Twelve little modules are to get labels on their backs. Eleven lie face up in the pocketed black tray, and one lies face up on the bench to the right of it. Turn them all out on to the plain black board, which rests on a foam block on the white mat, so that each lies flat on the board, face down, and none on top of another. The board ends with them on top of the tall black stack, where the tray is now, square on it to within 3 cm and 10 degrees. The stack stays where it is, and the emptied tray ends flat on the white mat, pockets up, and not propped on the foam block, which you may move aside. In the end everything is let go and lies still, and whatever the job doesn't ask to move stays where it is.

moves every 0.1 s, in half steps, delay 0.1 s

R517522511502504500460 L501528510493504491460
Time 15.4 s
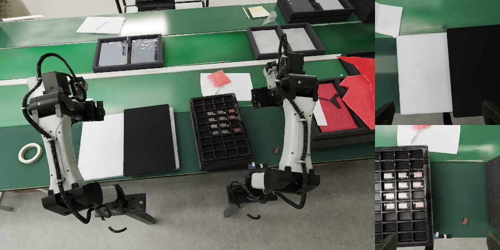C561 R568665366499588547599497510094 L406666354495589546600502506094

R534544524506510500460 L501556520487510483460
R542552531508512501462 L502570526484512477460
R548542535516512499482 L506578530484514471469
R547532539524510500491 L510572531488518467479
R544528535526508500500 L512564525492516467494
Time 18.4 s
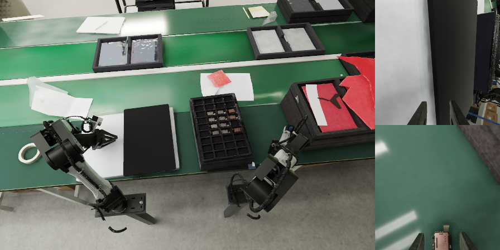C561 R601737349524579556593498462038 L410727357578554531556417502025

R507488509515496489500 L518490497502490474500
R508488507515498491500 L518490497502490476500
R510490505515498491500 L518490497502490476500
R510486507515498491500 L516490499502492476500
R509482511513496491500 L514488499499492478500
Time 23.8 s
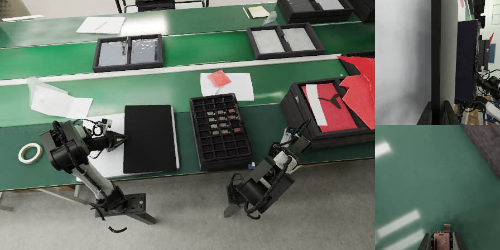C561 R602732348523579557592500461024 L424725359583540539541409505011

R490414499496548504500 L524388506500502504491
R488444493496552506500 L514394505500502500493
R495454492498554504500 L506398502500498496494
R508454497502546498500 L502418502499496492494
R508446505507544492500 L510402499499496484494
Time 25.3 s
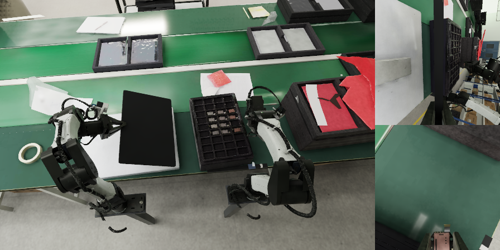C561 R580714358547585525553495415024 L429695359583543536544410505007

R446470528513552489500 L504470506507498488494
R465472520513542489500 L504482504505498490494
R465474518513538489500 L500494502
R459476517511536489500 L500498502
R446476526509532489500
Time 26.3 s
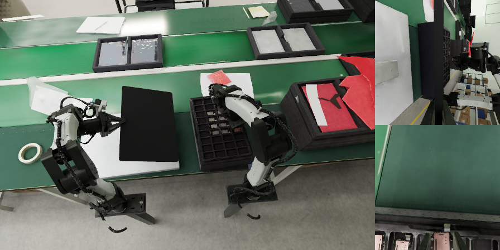C561 R557714369555583510521498402024 L430690360585536538538407503007

R482486503503510492500 L498504500
R486484501503508492500 L498504500
R486484501502506494500 L500504500
R486486499500506494500 L500504500
R486486501500506494500 L500504500
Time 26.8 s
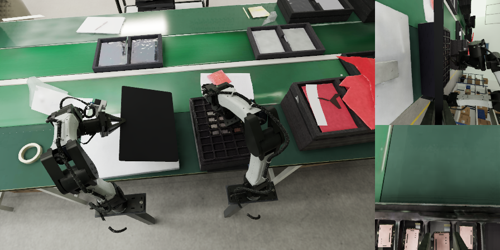C561 R552715371556582508517498401024 L430690360585536539538407503007

R486488499500506494500 L500504500
R490486497500504494500 L500504500
R494486494498502494500 L500504500
R499484492 L500504500
R499484492 L500504500
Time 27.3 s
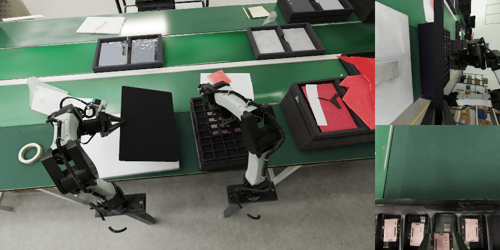C561 R550715372557582508515499401024 L430690360585536539538407503007

R499486492 L500504500
R498486494 L500504500
R500488494 L500504498
R504492496 L500504498
R504494498
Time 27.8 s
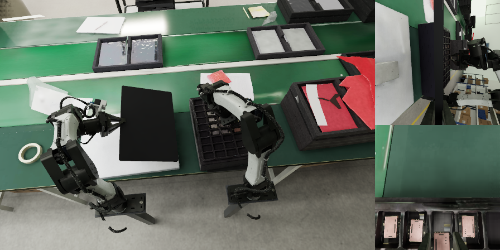C561 R549714372557582507515498401024 L430690360585536539538407503007

R504496500
R502498502
R502498502
R502498504
R502498504
R502498504
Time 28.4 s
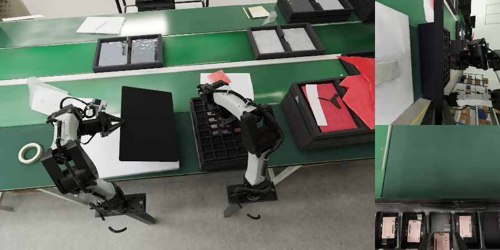C561 R550713371558581506514497401024 L430690360585536539538407503007

hold
hold
hold
hold
R502508500
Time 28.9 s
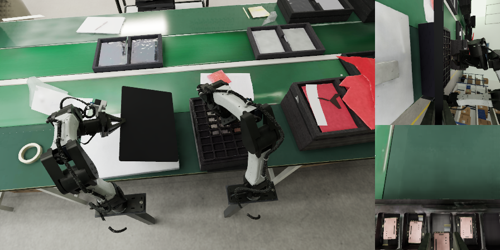C561 R550713371559581507514498401024 L430690360585536539538408503007

R504514498
R506518498
R506524498500502502500
R508530499
R506532500
R504528500
R504524502
R504520502
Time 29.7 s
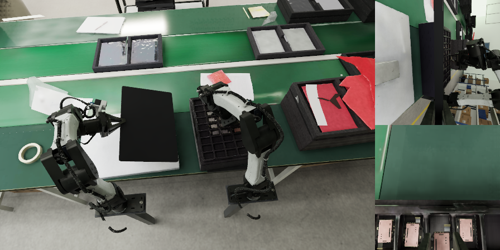C561 R550715371559580506514497401024 L430690360585536539538408503007

R504518500
R504518500
R506518500
R504514500
R502508502
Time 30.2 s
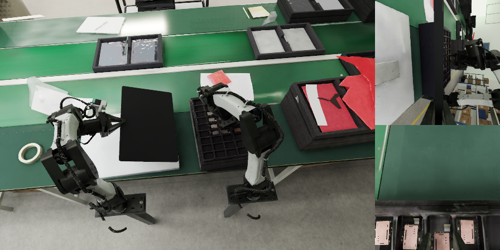C561 R551716371559581506514497401024 L430690360585536539538408503007

R500504502
hold
hold
hold
hold
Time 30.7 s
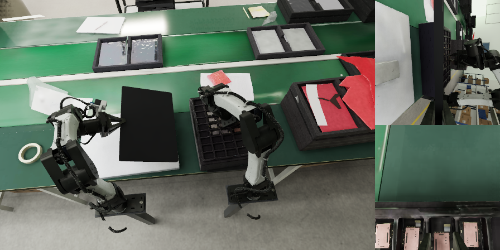C561 R551717371558581507514498401024 L430690360585536539538408503007

R500500498500500500514
R500500498500500500510
R498500498500500500505
hold
hold
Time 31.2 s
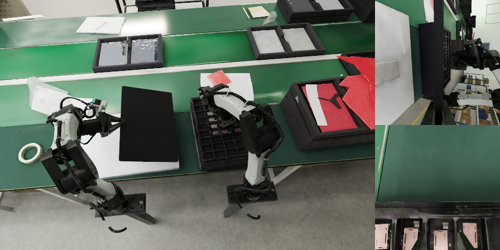C561 R551718371559581507514498401033 L430690360585536539538408503007

hold
hold
R514482503499500512532
R528466506499500522532
R552466507496500532517
R560466508498498536500
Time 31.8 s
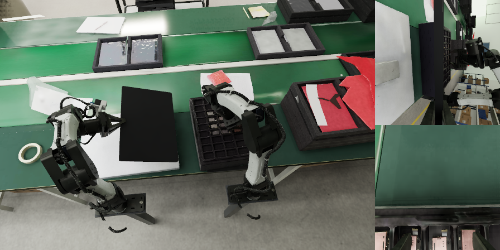C561 R555717371556583503512496401064 L430690360585536539538408503007

R552476507498494534500
R528490504498490526500
R512506505498490526500
R504514506498490528500
R506512506500494528500
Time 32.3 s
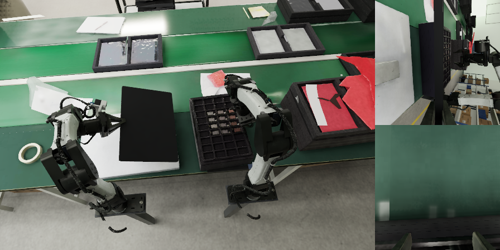C561 R565715371542591498512492401064 L430690360585536539538408503007

R505508508502496526500
R495508510505494522500
R489506511507494520500
R485508511507496518500
R487508511509498517500
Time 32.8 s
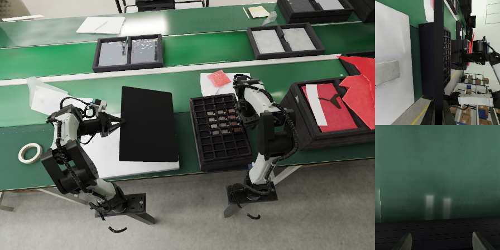C561 R567719371532595494514490402064 L430690360585536539538408503007

R489506511509498515500
R491502511507498513500
R491494513509500511500
R493492514509500509500
R493492514510500507500
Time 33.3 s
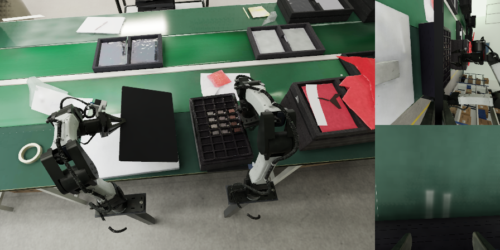C561 R567722371527596494515490402064 L430690360585536539538408503007

R493490512508500507500
R495490510508500505500
R495490508506500502500
R498490506
R500494504
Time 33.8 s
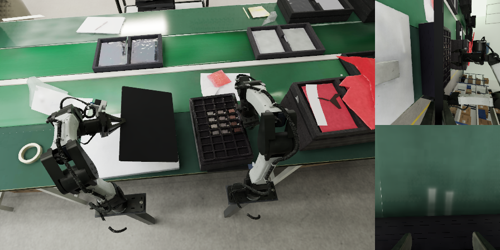C561 R566721372525597497515493401064 L430690359585536539538408503007

R500496502
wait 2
R482498503504504500500 L510500501
R464498504506508500500 L520502501
R436498502508508501500 L530502502500500498494
R414498498510506501500 L534494506506500500494
R434498498508506501500 L523486510510500501494
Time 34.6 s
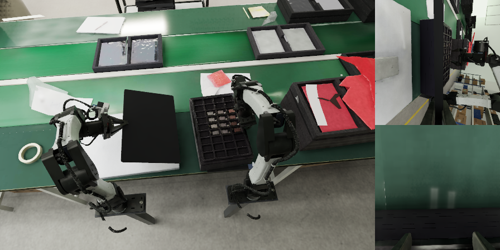C561 R561721372525597499514496401064 L433693358586536537536407508007

R430502493508508503500 L521484513514500501494
R425504489508508505500 L523486514512498499494
R437504490506508504500 L523486512512500499494
R453504491504508504500 L525480512514500499494
R472506494502508504500 L525478516516500499494
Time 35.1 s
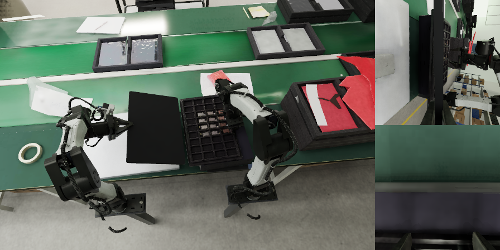C561 R549720371525597505515501401064 L437694358586537536536407510007

R498488498498504502500 L531480514516500497494
R516470501494498502500 L535480514516500497494
R542460505496480498465 L533478516516500497494
R564454500498464494465 L533476520518498497494
R575454491501452488482 L531474522520498497494
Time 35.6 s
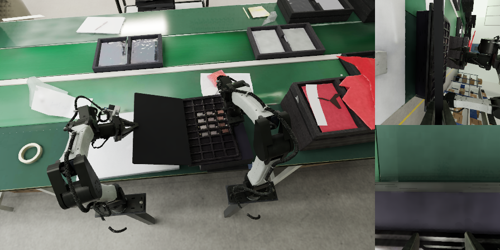C561 R551716373523597508517504401039 L443695357586536536534407511007

R575458487501444486500 L533474522520498497494
R571466489501440482500 L530472524520498497494
R568470497501440480500 L530472524520498497494
R560466500503438480500 L528472526522498499494
R556462502505438480500 L528472526522498501494
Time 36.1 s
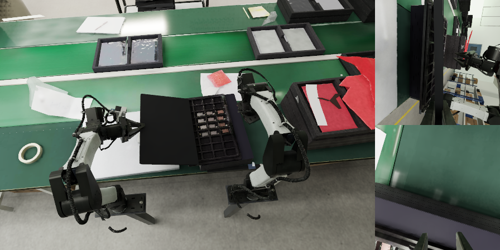C561 R564706371523596518545506411030 L450696357588532536530405513007

R550458501507438480500 L528472526524498502494
R544458501507438482500 L530470526526496502494
R534456500507436484500 L530470526526496502494
R528456502507436486500 L530466530526494502494
R522452501509434489500 L528464532528494500494
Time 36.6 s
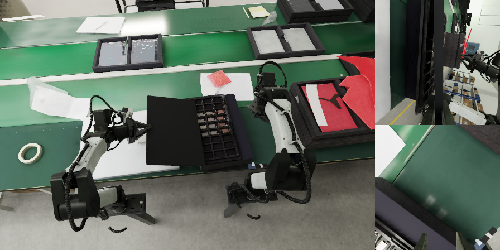C561 R575696369523592532572505431030 L456698356589531534528405514007

R516446503509434489500 L528464532528494500494
R512438505511434489500 L528464530528494500494
R506428506513434489500 L530462530528492500494
R502428500513438491500 L528462528528492500494
R496436496509444493500 L524462530528492500494
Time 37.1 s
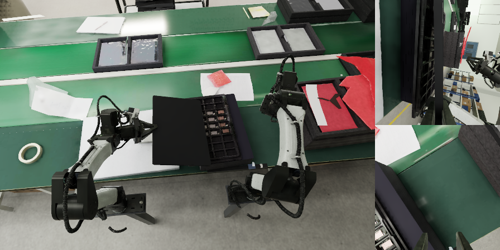C561 R581686368517588544591502460030 L462699357589530534527405513007

R490446495506450494500 L520460529528492500494
R488466499504464496500 L512460529528492500494
R486472499504468498500 L510460529528492500494
R488474499504474498500 L510460529528492500494
R492466501506476498500 L512460529528492500494
